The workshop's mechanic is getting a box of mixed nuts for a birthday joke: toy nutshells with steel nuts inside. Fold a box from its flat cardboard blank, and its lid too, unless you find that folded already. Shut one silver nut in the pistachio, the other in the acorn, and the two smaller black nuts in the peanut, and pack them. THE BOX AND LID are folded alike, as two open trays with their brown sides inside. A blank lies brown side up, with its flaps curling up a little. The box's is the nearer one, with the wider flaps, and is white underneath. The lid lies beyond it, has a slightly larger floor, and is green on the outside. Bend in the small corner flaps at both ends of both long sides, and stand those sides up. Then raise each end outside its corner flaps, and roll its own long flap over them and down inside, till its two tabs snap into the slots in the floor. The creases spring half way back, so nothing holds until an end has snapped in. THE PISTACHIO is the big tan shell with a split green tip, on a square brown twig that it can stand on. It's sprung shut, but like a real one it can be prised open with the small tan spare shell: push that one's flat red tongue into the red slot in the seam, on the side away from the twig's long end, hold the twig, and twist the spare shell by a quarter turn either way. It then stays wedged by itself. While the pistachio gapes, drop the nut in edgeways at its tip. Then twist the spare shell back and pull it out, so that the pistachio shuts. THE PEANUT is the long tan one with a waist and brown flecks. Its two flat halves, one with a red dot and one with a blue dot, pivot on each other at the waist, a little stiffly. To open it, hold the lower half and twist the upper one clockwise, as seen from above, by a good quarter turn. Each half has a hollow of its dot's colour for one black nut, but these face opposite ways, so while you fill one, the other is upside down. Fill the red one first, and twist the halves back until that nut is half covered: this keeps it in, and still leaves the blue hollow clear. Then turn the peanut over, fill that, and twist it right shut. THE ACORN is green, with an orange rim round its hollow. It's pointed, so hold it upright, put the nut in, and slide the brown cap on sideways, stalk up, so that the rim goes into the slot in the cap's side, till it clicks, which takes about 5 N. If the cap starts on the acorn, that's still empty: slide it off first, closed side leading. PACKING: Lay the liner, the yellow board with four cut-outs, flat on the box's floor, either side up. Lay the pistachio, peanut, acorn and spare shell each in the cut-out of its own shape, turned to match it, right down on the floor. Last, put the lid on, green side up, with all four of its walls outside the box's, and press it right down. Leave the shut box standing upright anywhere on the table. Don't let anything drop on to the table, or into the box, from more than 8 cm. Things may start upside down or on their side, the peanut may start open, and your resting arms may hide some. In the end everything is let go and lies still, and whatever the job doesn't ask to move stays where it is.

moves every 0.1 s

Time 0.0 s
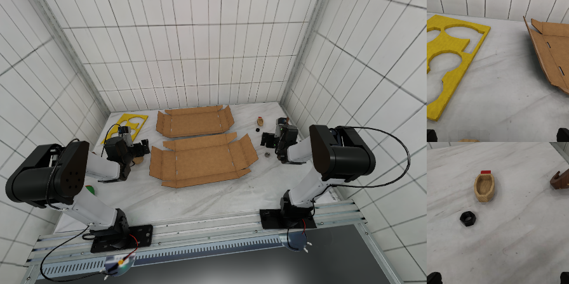C549 R574661395503543590600507493093 L405652382494536593599493510092

R500481500500500500460
R500462500500500500460
R495447496501497497467
R490441494502495494488
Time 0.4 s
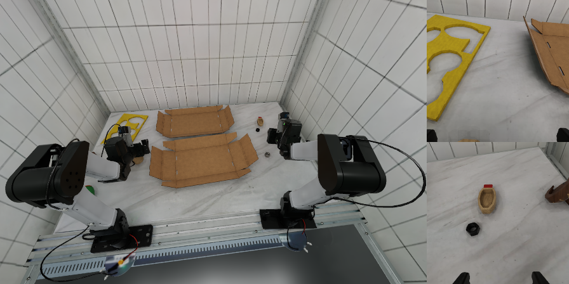C549 R574650395503540591600506494046 L405652382494536593599493510092

R474466475497487484494
R461489460492481476500
R455504451491477470500
R457512446491477466500
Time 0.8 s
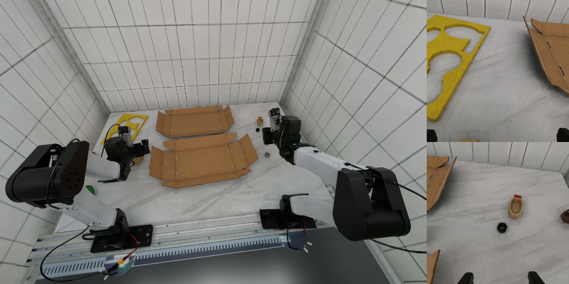C549 R561641384491541591598486516043 L405652382494536593599493510092

R461517447492478464500
R464517448493479464500
R470516452494481465500
R474515456495483466500
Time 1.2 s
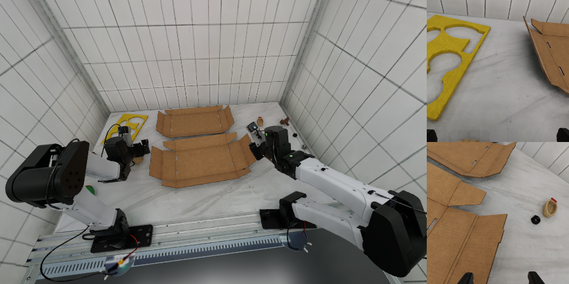C549 R545643368479549585580458544043 L405652382494536593599493510092

R478515459496486468500
R480512462498487469500
R481507464500487471500
R480502468501488472500
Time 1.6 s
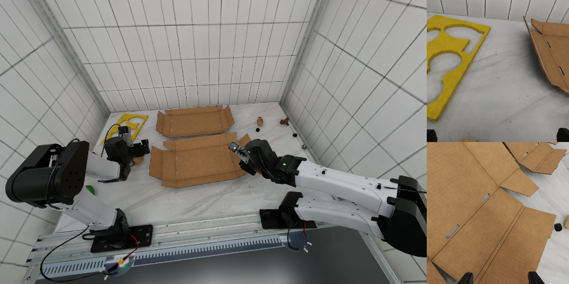C549 R535648354476559577552441562043 L405652382494536593599493510092

R479500469501488473500
R478499470502488474500
R478502470502488475500
R479504470502488476500
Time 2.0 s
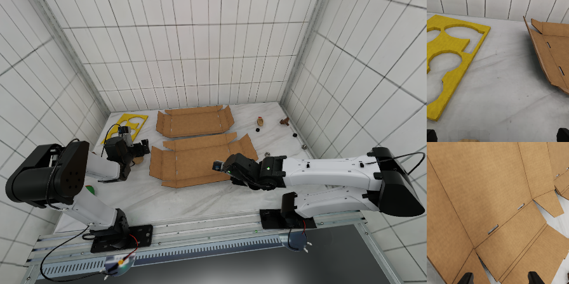C549 R524650343477567571518431570043 L405652382494536593599493510092

R481504474502490479500
R483506478503491482500
R488507484503494486500
R491508488503495489500
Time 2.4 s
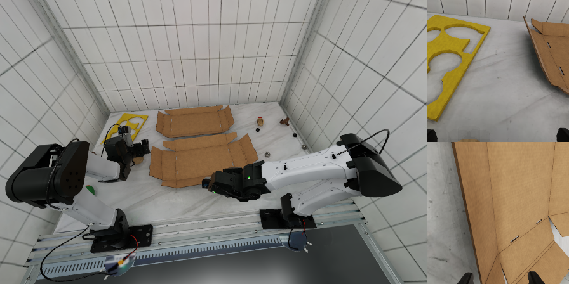C549 R518654335481571568495431572043 L405652382494536593599493510092

R493505493503497492500
R494503495503498494500
R495499498503499496500
R496497499503500497500
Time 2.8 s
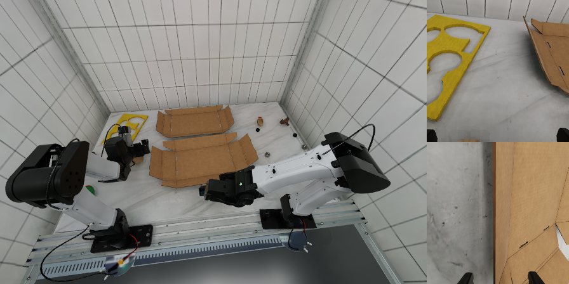C549 R516657333483573566487431572043 L405652382494536593599493510092

R498494501503500499500
R499493502503501500500
R500493503503501500500
R500493502503501500500
R500493503503501500500
R500493503503501500500
R500493503503501500500
R500493503503501500500
R500493503503501500500
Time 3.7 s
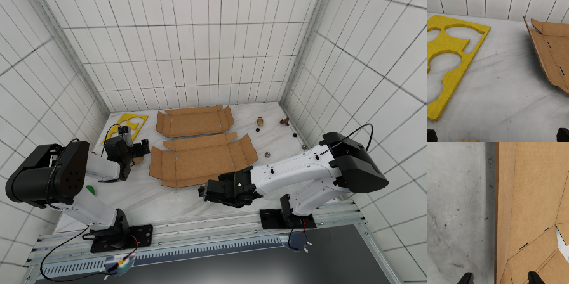C549 R515657332483572567487431571043 L405652382494536593599493510092

R500493502503501500500
R500494501
R501497501
R502498500
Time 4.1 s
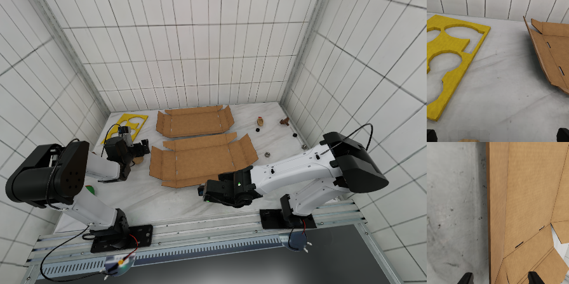C549 R515656333483571568487430570043 L405652382494536593599493510092

R501499500
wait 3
R499508502500502499500
R497518504
R495523505500503500500
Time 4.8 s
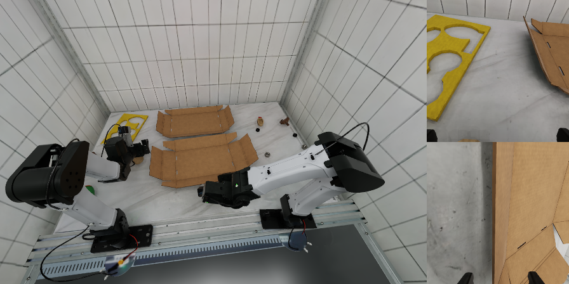C549 R514658333485571569486430570043 L405652382494536593599493510092

R495524505500503501500
R498521505500503502500
R501519505
R502516507
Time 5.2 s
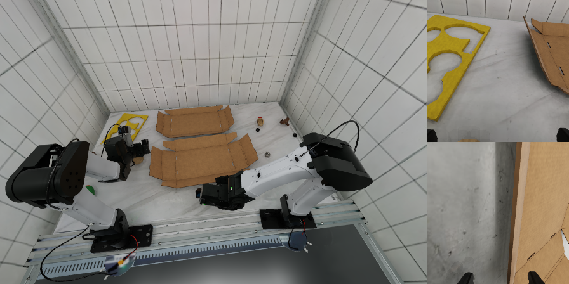C549 R513664333485571569488430570043 L405652382494536593599493510092

R502514508
R502510512
R502507514
R502504514
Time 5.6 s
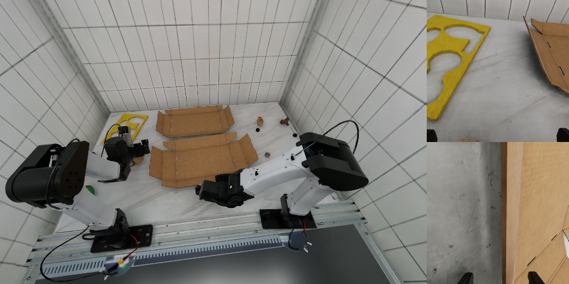C549 R512665337486570570491429570043 L405652382494536593599493510092

R502504512
R501504509499498498500
R501503508499498498500
R501503508498498498500
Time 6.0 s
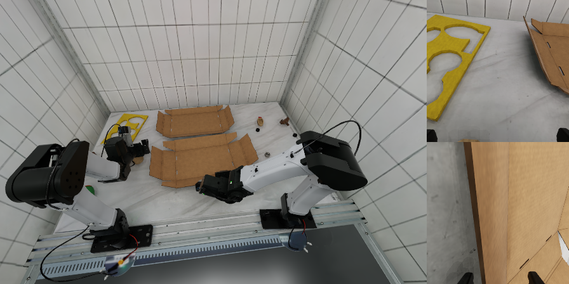C549 R512664340486570570491428569043 L405652382494536593599493510092

R500502508
R499501506
R497501503498498500500
R496501501498498501500
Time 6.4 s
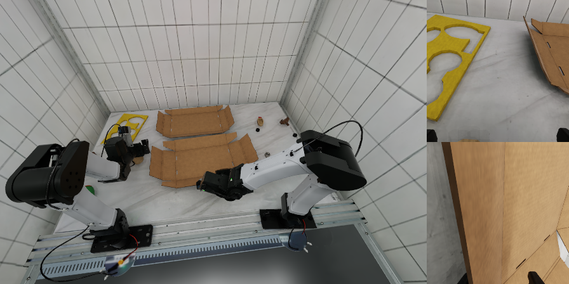C549 R513664342488570570489429569043 L405652382494536593599493510092

R496501501498498502500
R496501501498499502500
R497501500498499502500
R497501500
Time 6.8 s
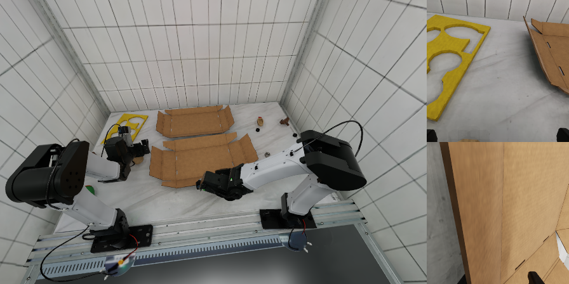C549 R513664342487570570489428569043 L405652382494536593599493510092

R497502500
R497501500
R497502500
R497502500
R497502500
R498502500
R498502500
R498501500
hold
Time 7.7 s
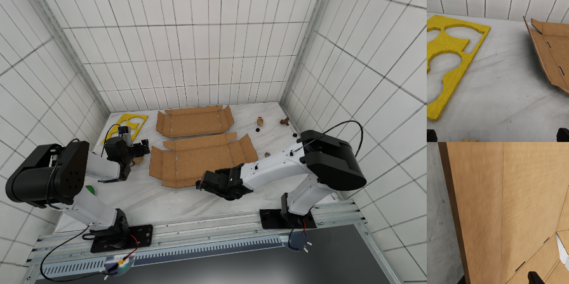C549 R513664342487570570489429569043 L405652382494536593599493510092

hold
R499501500498499501491
R499501500498499501491
R499501500499499501482
R499500500499500501482
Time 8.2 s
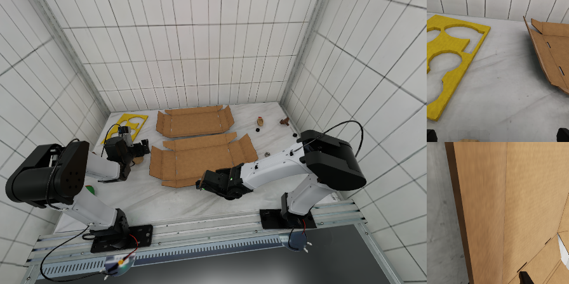C549 R512664342486571569488429570025 L405652382494536593599493510092

R499500500499500501482
R499500500499500501486
R500500500500500501489
R500500500500500501492
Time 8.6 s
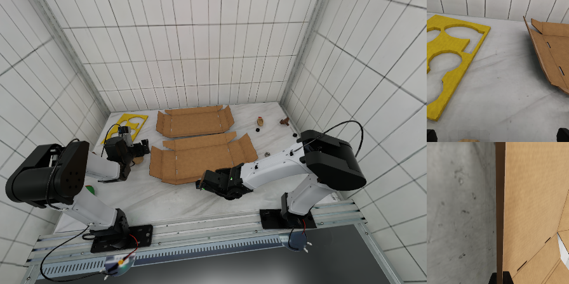C549 R512664343486570570489429569003 L405652382494536593599493510092

hold
R501502498
R501502498
R500502498
R501503498
R501503497
R501502498
R501502498
R501503498
R501503498
R501503497
R500502498
R501502498
R500502498
R500503498
R501503498
R501502498
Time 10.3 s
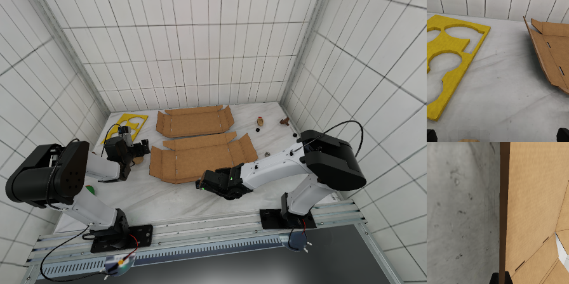C549 R512664343486570570489428569002 L405652382494536593599493510092

R502500496492499499499 L500481500500500500460
R503498494485498498499 L500462500500500500460
R509498482481495497499 L503449498499503502460
R515498469479492497499 L505448494497506503460
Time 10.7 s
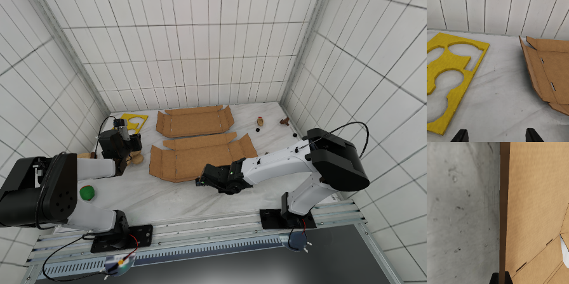C549 R513662342486576563488435575002 L405638383494532595599494509034

R519502462480490496499 L514477481487516508460
R520505461481491495499 L524504470479524512476
R518508466484492494499 L529518463474531515494
R517510472486493494499 L534519460474535517500
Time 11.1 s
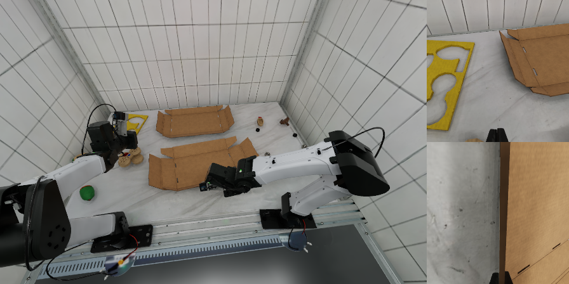C549 R516660335483584551481446582002 L410633378507545589599505489000

R514510480490496495499 L535514459475537517500
R511509485492497496499 L536511457476538518500
R509508489494498497499 L535510455476538517500
R507507491495498498499 L535510453476539517500
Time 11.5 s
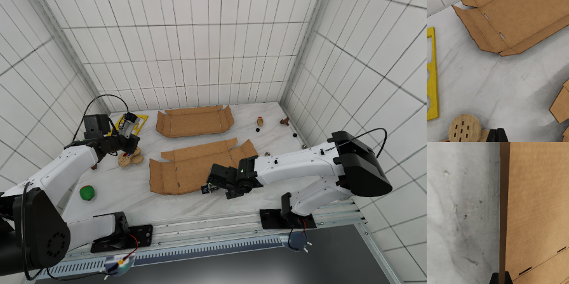C549 R518661333484587547479450584002 L418633370524565572588517456000

R507506492496498498499 L536511451476539517500
R506506492496499499499 L536512450475539517500
R506506492497499499499 L533513449475537516500
R506506493497499499499 L528511450476535516500
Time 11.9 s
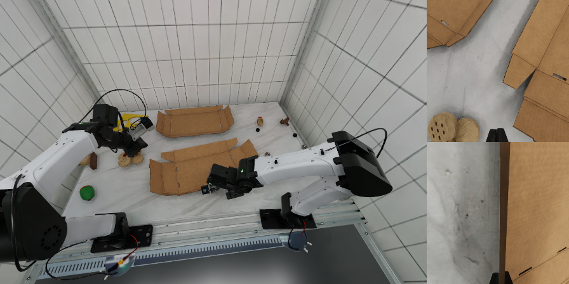C549 R518661333484587547478451584002 L430633361534582547562518424000

R506506493496499499499 L523509452477532516500
R505505493496499499499 L519508455479529515500
R505505493497499499499 L515507459481525514500
R505505493497499499499 L511508462482522513500
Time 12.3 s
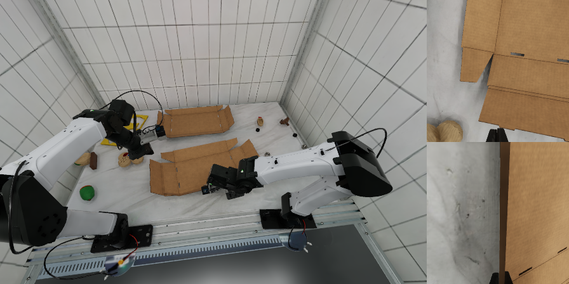C549 R518661332484587547478451584002 L439635352532592523535511407000

R505505493497499499499 L508508467485518511500
R505505493496499499499 L505508471487515509500
R505505493497499499499 L503507476489512507500
R505505493497499499499 L502505480491510506500
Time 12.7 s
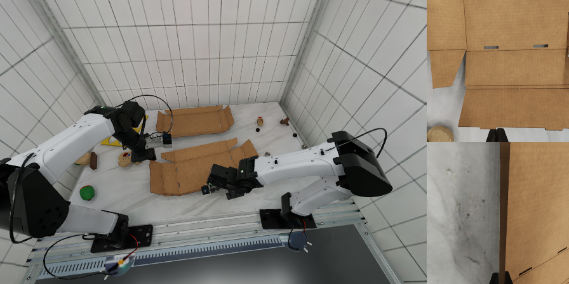C549 R518661332484587547478451584002 L442637347527596510520505402000

R505505493496499499499 L501503484492507504500
R505505493497499499499 L500501486494505503500
R505505493497499499499 L499500488495503502500
R505505493496499499499 L499500489495502502500
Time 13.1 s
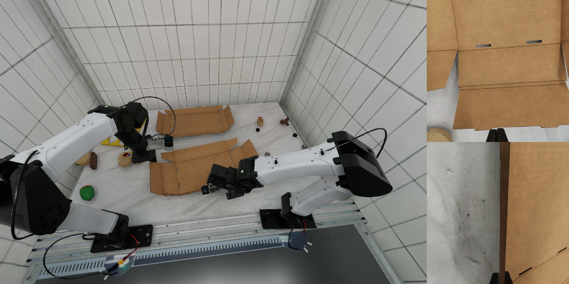C549 R518661332484587547478451584002 L442638346525597507516503401000

R505505493496499499499 L499499489495502501500
R505505493497499499499 L499499490496502501500
R505505493497499499499 L500499490496502501500
R505505493497499499499 L500499490496501501500
R505505493497499499499 L500500490496501501500
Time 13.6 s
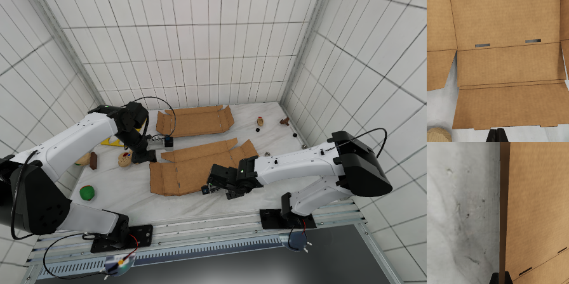C549 R518661332484587547478451584002 L442638345524597507516503401000

R505505493496499499499 L499499491496501501500
R505505493496499499499 L499499491496501501500
R505505494497499499499 L499499491496501501500
R504504495 L499499491496501501500
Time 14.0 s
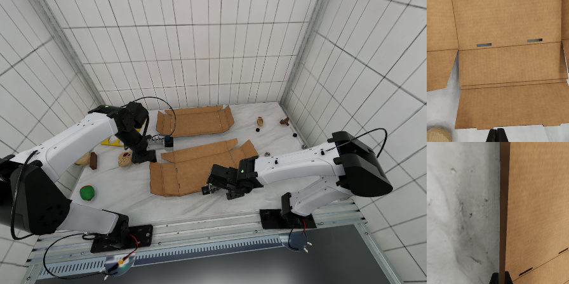C549 R518661332484587546478452585002 L442638345524597507516503401000

R505504495 L499499490496501500500
R504504495 L500499491496501500500
R504504495 L500499492496501500500
R504504495 L500499493497501500500
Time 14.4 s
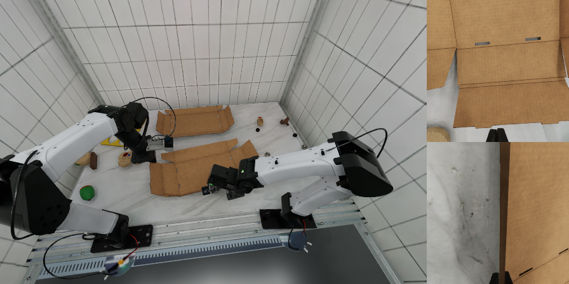C549 R518661332484588546478452585002 L442638345524597506516502401000

R504504495 L500499493497501500500
R504504495 L500500493497501500500
R503503496 L500500493497501500500
R502502497 L500500493497501500500
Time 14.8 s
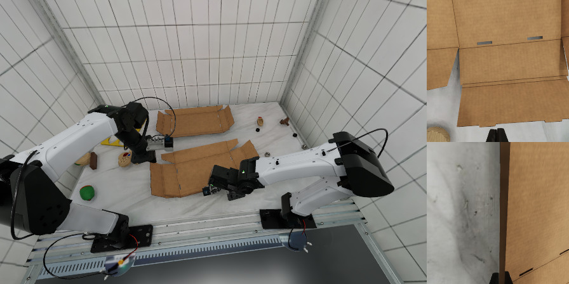C549 R519662331484588545477452585002 L442638345524597506516502401000

R502502498 L500500493497501500500
R502502498 L500500493497501500500
R502502498 L500500494
R502502498 L501500496
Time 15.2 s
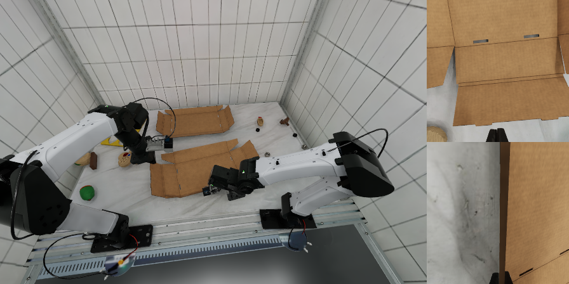C549 R519662331484588545477452585002 L442638343523597504515500401000

R502502498 L501499498
R502502498
R502502498
R502502499
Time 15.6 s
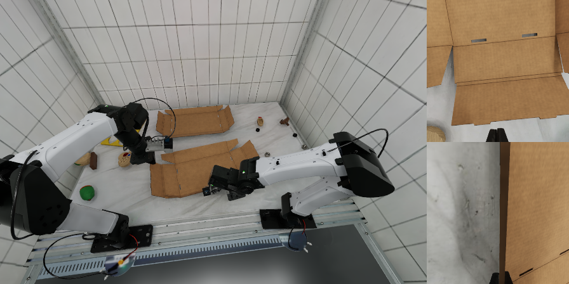C549 R519662331484588545477452585002 L442638343523597503515499401000

R502502499
R501502499
R501502499
R501502499
R501502499 L507505513499501502500
R501502499 L512509526499501504500
R501502499 L515513537499501506500
R501502499 L508511530501499505500
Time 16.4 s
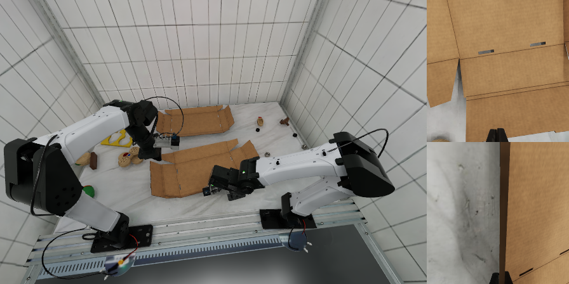C549 R519662331484588545477452585002 L447641350521598498510496401000

R501502499 L507509532503498506500
R501501499 L508509535503498507500
L512512543502499508500
L507512533502498507500
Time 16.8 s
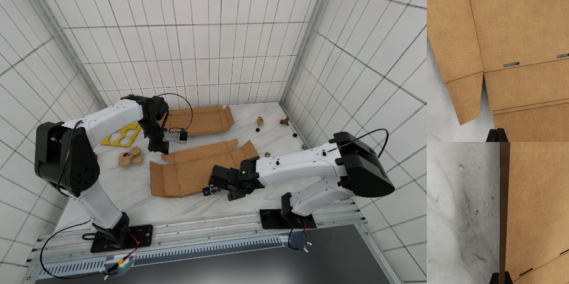C549 R519662331484588545477452585002 L451644360516599498509497400000

L506512531502498507500
L506510533502498508500
L511511541502499509500
L511516541500499510500
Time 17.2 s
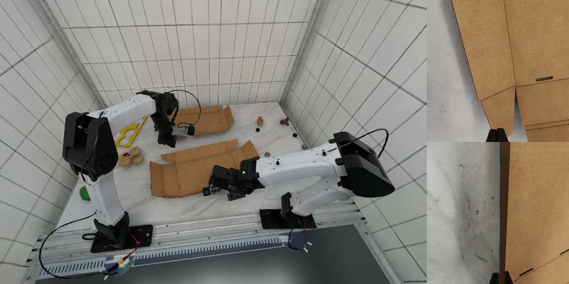C549 R519662331484588545477452585002 L456647372511599500507499400000

L509518537498499511500
L504514527498498509500
L501517521497498509500
L499521516496498508500
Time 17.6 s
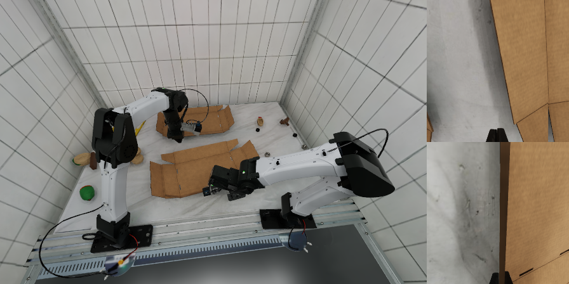C549 R519662331484588545477452585002 L460652383506600499506499400000

L498528512495498507500
L497536505494498506500
L495538499493498505500
L495538499494498503500
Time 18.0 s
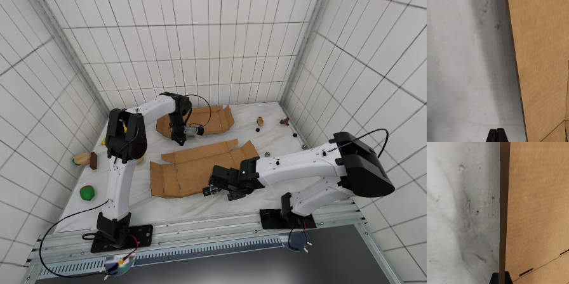C549 R519662331484588545477452585002 L461661385502600493506493400000

L496536498494498502500
L497534495493498501500
L499525490492498501500
L501517485491498500500
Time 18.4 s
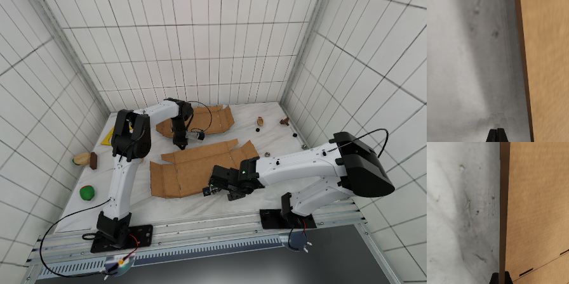C549 R519662331484588545477452585002 L461669384501599487506487401000

L501508482491498500500
L501503478490498500500
L501500476491498501500
L501498476493499502500
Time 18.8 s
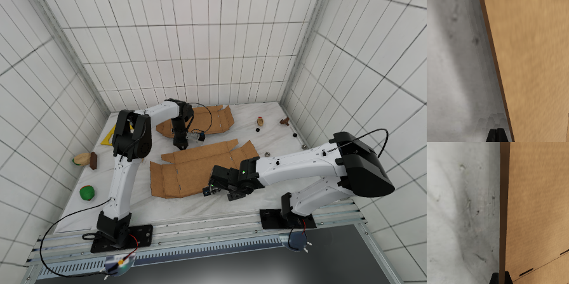C549 R519662331484588545477453585002 L462670381503598483506483402000

L501496475495498502500
L502493473497498502500
L504488473500499501500
R498500501 L505487470501499501500
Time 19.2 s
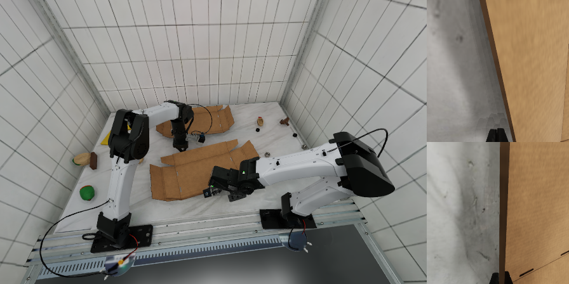C549 R519662330485589544474453585002 L462668379503599486507486401000

R498500501 L505490469502500502500
R498500501 L504495469504499503500
R498500502 L498500475505499503500
R498500502 L492503483505499503500
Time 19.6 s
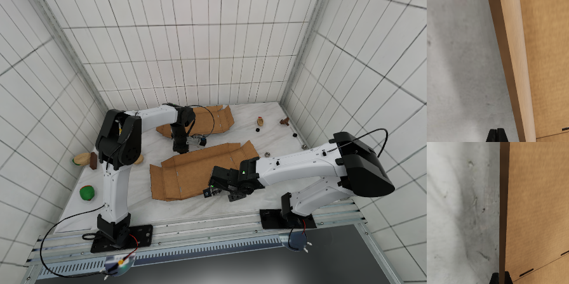C549 R519662330485589544474453585002 L464666372502600492506492400000

R498500501 L482503498505498503500
R498500501 L475502510505498503500
R498500502 L470501513505498503500
R499500502 L465500514505499502500
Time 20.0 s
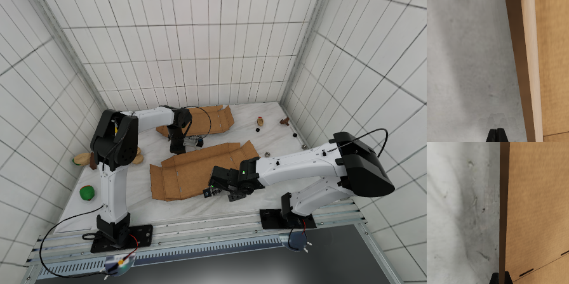C549 R519662330485588544474453585002 L459667374502600495507495400000

R498500501 L466500505504500502500
R498500501 L471497499503501502500
R498500501 L477494496504501502500
R498500501 L484493497503501502500
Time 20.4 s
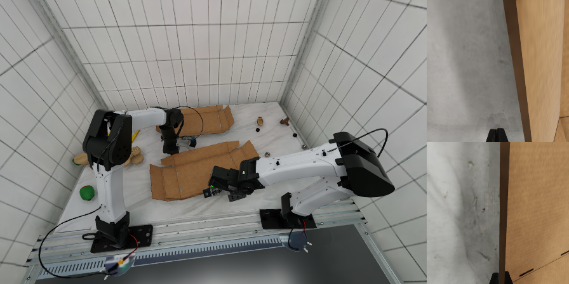C549 R519662330485588544474453585002 L451668374501600496507496400000

R499500502 L485495496503501502500
R499500501 L485497496
L483497494
R498500501 L482497493
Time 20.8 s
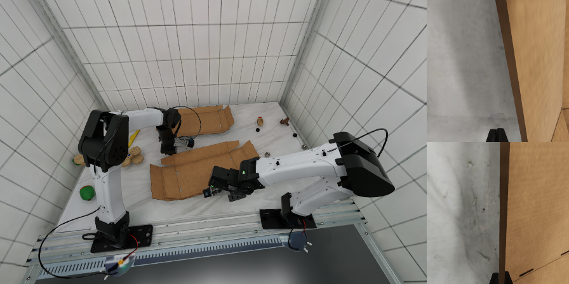C549 R519662330485588544474453585002 L449668374502600498507497400000

R499500501 L483497493
R499500501 L483497493
R498500501 L486497493
R498500501 L488497493
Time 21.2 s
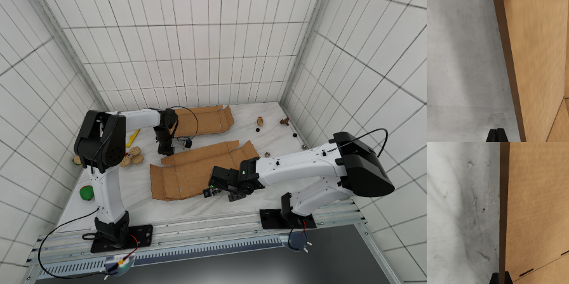C549 R519662330485588544474453585002 L447668373502600498507498400000

R499500501 L490497494
R499500501 L491497494
R499500501 L491497494
R498500501 L491497494
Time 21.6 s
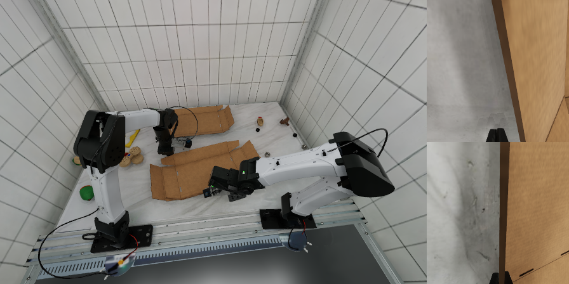C549 R519662330485588544475453585002 L447668373502600498506498400000

R499500501 L491497494
R499500501 L492497494
R498500501 L495498496
L498499498
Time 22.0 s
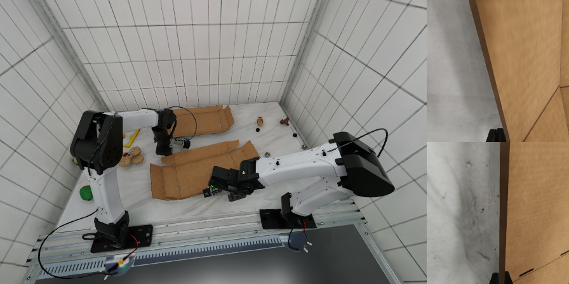C549 R519662331485588544475453585002 L445667372500600499507499400000

L499500498
L499500498
L499500498
L499500498
L499500498
L499500498
L499500498
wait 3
L503500493
L506500487
